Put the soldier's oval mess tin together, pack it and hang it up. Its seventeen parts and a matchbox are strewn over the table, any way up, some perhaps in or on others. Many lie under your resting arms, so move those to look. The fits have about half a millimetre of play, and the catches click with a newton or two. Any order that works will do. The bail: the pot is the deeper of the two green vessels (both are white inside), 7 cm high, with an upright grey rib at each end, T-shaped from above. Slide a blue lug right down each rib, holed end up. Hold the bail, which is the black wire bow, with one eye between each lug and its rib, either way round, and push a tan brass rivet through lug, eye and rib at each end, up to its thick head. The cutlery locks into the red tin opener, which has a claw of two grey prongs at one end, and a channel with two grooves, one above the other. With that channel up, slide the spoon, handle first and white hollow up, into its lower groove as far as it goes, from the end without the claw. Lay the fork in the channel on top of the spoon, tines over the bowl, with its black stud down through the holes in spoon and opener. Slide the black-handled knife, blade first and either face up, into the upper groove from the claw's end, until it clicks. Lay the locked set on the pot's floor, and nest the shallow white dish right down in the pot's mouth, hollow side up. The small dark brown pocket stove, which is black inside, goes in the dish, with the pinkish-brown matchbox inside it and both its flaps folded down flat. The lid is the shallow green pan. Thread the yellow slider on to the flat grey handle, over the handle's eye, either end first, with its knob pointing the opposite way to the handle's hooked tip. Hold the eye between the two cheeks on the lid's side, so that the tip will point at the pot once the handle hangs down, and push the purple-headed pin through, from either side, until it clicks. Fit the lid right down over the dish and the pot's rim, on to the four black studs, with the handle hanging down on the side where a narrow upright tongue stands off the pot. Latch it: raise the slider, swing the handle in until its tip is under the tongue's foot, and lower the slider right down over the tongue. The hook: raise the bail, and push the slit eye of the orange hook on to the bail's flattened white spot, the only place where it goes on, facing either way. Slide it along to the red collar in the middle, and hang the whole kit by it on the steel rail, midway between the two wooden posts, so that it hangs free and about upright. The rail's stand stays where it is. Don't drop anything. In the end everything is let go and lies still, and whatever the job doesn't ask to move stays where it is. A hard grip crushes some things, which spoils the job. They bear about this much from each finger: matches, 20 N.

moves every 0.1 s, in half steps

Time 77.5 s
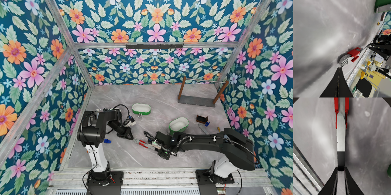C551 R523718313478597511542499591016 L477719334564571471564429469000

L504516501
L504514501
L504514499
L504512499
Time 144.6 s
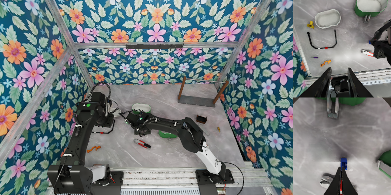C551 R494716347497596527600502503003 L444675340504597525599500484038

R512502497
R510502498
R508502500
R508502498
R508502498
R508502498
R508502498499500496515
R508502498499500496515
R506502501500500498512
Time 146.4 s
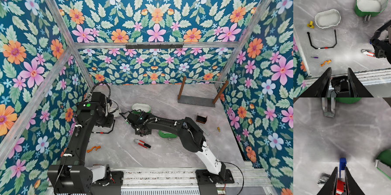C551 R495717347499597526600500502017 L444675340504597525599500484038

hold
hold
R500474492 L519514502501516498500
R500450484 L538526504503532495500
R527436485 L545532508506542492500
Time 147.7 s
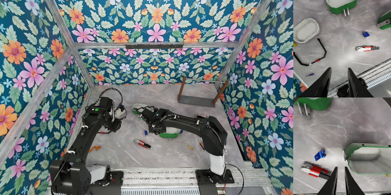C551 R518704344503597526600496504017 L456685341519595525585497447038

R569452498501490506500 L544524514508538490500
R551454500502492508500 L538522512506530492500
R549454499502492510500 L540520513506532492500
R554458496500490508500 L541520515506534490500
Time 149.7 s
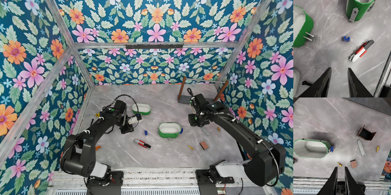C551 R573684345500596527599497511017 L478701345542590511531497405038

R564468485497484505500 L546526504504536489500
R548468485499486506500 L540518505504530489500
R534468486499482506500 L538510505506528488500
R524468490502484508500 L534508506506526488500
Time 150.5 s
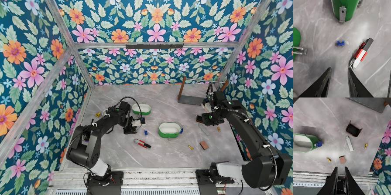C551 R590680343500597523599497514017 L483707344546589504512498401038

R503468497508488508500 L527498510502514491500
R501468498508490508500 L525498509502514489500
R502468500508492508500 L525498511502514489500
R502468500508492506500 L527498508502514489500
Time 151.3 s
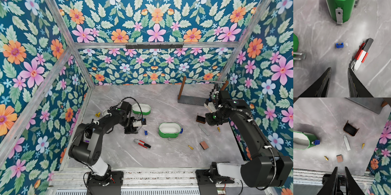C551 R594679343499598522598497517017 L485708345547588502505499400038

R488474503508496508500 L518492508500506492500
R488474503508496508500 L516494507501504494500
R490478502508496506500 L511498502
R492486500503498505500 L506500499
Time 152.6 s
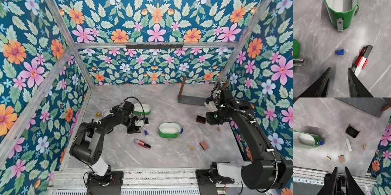C551 R592675343495597525598500519017 L490708345551586502506499400038

L506498490500472502500
L503496495503472503500
L498498499503478503500
L492498502503484503500
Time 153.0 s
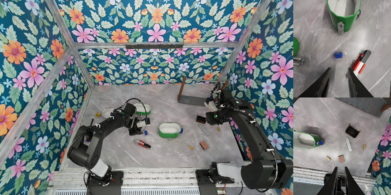C551 R592676343495597525598500519017 L492707344551586506515498401038

L488500503503488503500
L488500501503492503500
L487500499503492503500
L487500499503494503500
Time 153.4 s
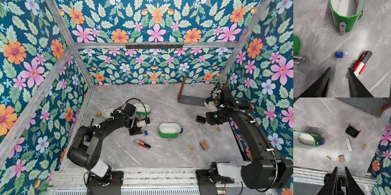C551 R592676343495597525598500519017 L492708344551586508518499402038

L489500498503494503500
L494500501
L496500501
hold
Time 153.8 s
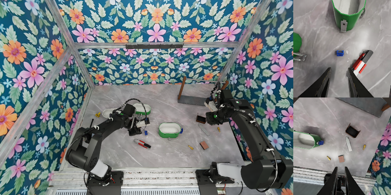C551 R592676343495597525598500519017 L491707344549586510520500402038

hold
hold
L511518504
L522538505
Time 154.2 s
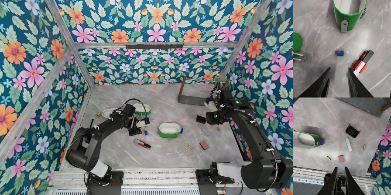C551 R592676343495597525598500519017 L491708344549586511520501402038

L530550507
L532558507
L522544507
L519536510
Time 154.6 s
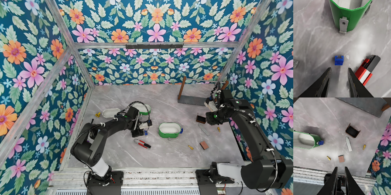C551 R592676343495597525598500519017 L495714345549586510520500402038

L516532509
L518534506
L515536501
L511528502
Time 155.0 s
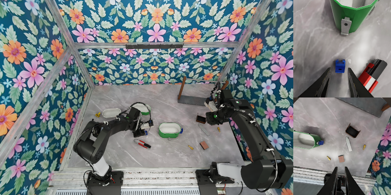C551 R592676343495597525598500519017 L497717346550586511520501402038

L508526500
L510528500
L510532498
L512532497
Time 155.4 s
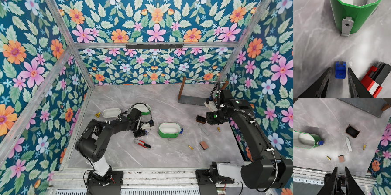C551 R592676343495597525598500519017 L498719346550586512520502402038

L507526496
L506520499
L503518497
L501518496
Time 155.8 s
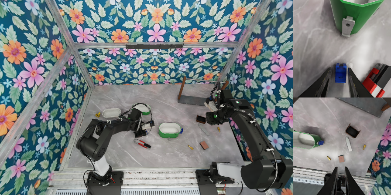C551 R592676343495597525598500519017 L499720347550586512520502402038

L501518496
L501518494
L501516494
L501508498
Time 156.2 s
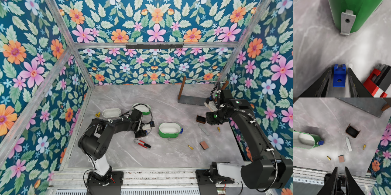C551 R592676343495597525598500519017 L499722346549586510520500402038

hold
hold
hold
L500500500502500500462
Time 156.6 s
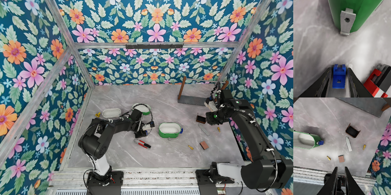C551 R592676343495597525598500519017 L499722346549586510520500402031

L500500500502500500462
L500500500502500500478
L500500498500500500477
L500500498500500500477
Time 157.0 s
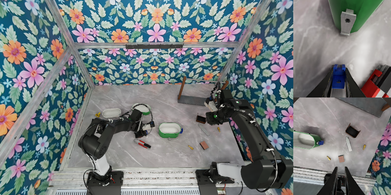C551 R592676343495597525598500519017 L499722346549586511520501402024

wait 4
L500476498
L501452498
L525424500500510500490
L554400510501518498490
L581390520503528497490
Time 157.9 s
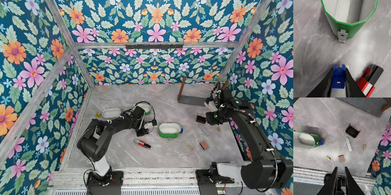C551 R592676343495597525598500519017 L504713347549587508515501401024

L589396512501532498490
L565440497496528501490
L540480487491520504490
L519504483489512505490
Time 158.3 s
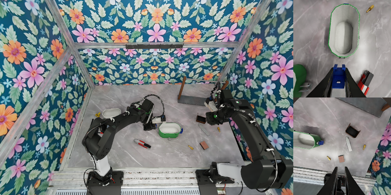C551 R592676343495597525598500519017 L515704348550587504504502400024

L519500492492510502490
L518488500497508497490
L520486506501506496490
L520492506501506496490
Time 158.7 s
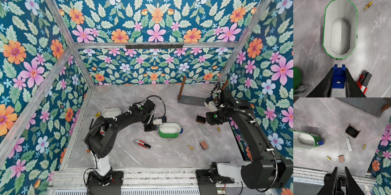C551 R592676343495597525598500519017 L516705347548588500502500400024

L524498505501504496490
L522496507501504494490
L519490512503504493490
L515488513503502493490
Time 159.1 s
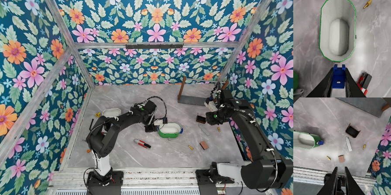C551 R592676343495597525598500519017 L517707346548588499500499400024

L513486513503502493490
L513486513503502493490
L513486513503502493490
L513486511501502494490
L510490508
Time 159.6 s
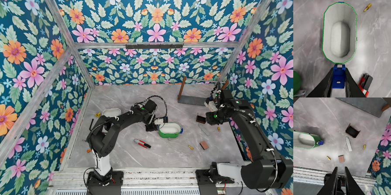C551 R592676343495597525598500519017 L518706347550587500500500400024

L505494503
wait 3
L500504500
L500510502499500502490
L500510502
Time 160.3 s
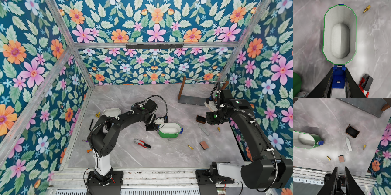C551 R592676343495597525598500519017 L519706347550587499499499400024

L500510502
L500506502
L500506502
L499508502
L499512504
L499512504
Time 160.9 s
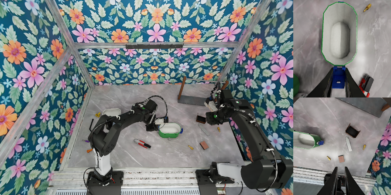C551 R592676343495597525598500519017 L519707347550587498499498400024

L499510502
L500508502
L500508502
L499508502
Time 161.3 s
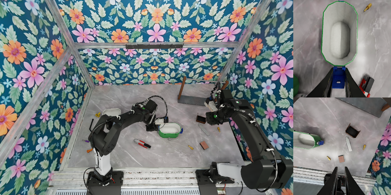C551 R592676343495597525598500519017 L519707348550587498499499400024

L499508502
L499504502
hold
hold
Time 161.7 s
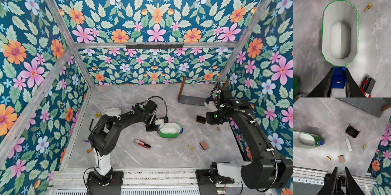C551 R592676343495597525598500519017 L519708348550587499499499400024

hold
L498508500
L498514500
L498516500
L498518500
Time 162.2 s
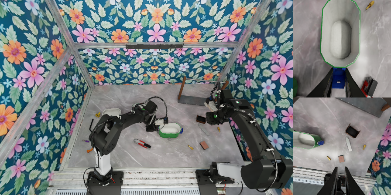C551 R592676343495597525598500519017 L519710348550587499499499400024

L498518500500500502490
L500516498
L500518498
L498518500
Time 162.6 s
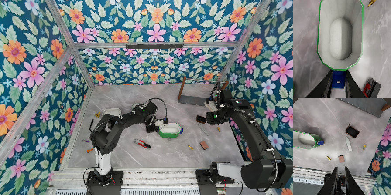C551 R592676343495597525598500519017 L519712348550587499499500400024

L496518501
L496518501
L498518499
L498516499
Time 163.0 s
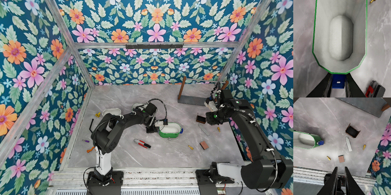C551 R592676343495597525598500519017 L519715348550587500499500400024

L498518499
L496518499
L498516499
L498514499
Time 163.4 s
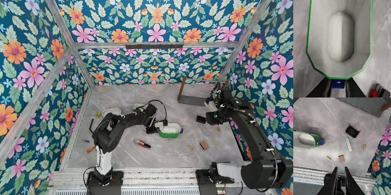C551 R592676343495597525598500519017 L519717348550587500499500400024

L498512499
L498510499
L496506499
L496504499
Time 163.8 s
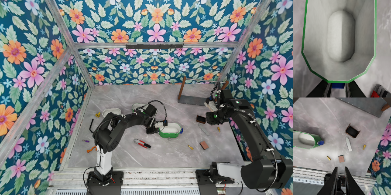C551 R592676343495597525598500519017 L519718348550587500499500400024

L497502497
L497502497
L497502497
L495502497
L497502497
L497502497
L498502499500500502515
L496502499500500502515
L496502499500500502514
hold
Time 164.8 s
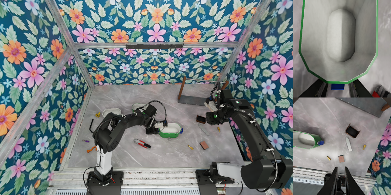C551 R592676343495597525598500519017 L519719348549587500500500400037

hold
hold
hold
hold
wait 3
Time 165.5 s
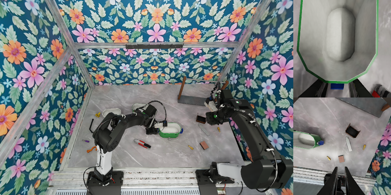C551 R592676343495597525598500519017 L519719348549587500499500400038

hold
L502496501
L502496501
L502496501
L502496501
L502496501
L502496501
L502496501
L502496501
L502496501
L502496501
L502496501
L502496501
L502496501
L502496501
L502496501
L500496502
L502496501
hold
L488476503
L472454502
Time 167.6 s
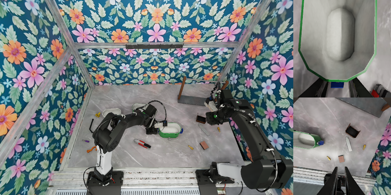C551 R592676343495597525598500519017 L518718348549587500499500400038

L470416503500498502495
L471388501499498502495
L481378498496498511487
L485386487494500520489
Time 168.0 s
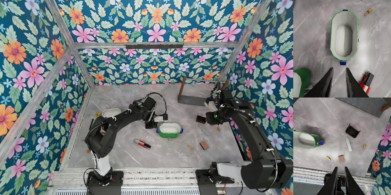C551 R592676343495597525598500519017 L518698351550586504500505400026

L487442478490498537486
L485492473485496551492
L484548469483494551486
L478584476482492547490
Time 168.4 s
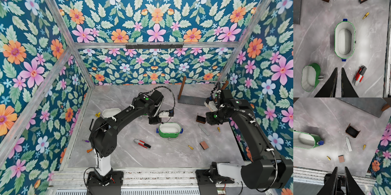C551 R592676343495597525598500519017 L521689350537593505498506400006

L469592483482490539500
L475576491488490529500
L483562496491492523500
L488554494491494516496
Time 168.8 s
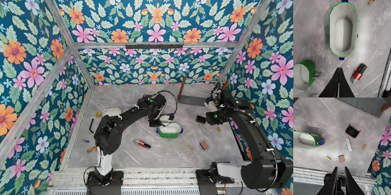C551 R592676343495597525598500519017 L519696349526596503500503400001

L488554494493496514500
L490554494492496510500
L490556494492498510500
L490558492492498510500
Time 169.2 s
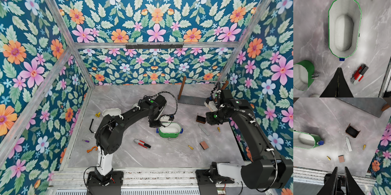C551 R592676343495597525598500519017 L518698349525597504501504400000

L492554492492498508500
L491548490492498508500
L492544492492498508500
L492542492492498508500
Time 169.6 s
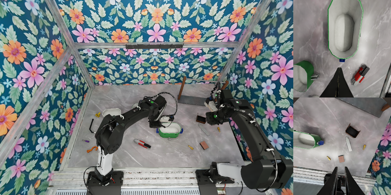C551 R592676343495597525598500519017 L518699349525597504501504400000

L491542490492498508500
L489542490490498509500
L489538490492498508500
L494522493495498505500
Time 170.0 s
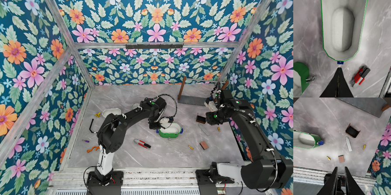C551 R592676343495597525598500519017 L517704348522598501501500400000

L497506497
hold
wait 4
L500506502
L500514502
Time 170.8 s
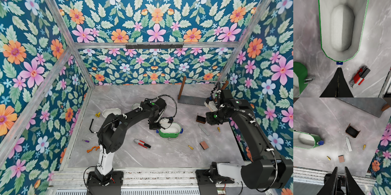C551 R592676343495597525598500519017 L517705348521598501502500400000

L500518502500498502500
L500520502
L500518502
L500520500
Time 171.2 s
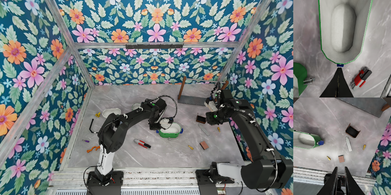C551 R592676343495597525598500519017 L518707349521598501503501400000

L498520499
L500520498
L500512498
L500504498
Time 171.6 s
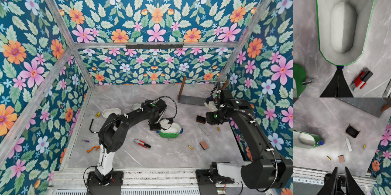C551 R592676343495597525598500519017 L518708348521598501503501400000

L498490499
L498478499
L498466499
L500456502
